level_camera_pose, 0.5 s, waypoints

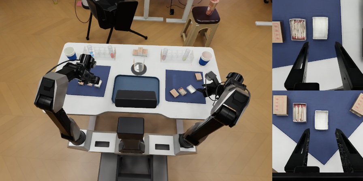R 391 804 446, -38 74 55, 82 0 57, 43. L -255 819 500, 10 91 39, 97 0 -26, 43. Camera 909, 0 88 47, 100 -1 0
R598701362462574555582500557043 L436705375510591539597500474043

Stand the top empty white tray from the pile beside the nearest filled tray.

L436702374510591540597500474044
